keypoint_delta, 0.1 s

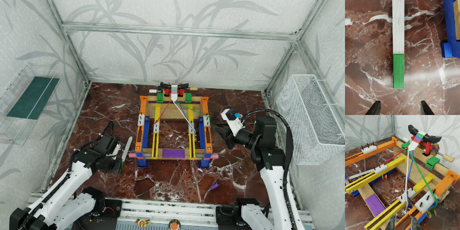R 178 670 410, -68 37 63, 68 0 73, 16. L -254 882 334, 8 96 28, 98 -2 -19, 43. Camera 967, 0 82 57, 100 0 0

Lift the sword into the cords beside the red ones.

R500500500503500503497500497 L498508506500504495492501499
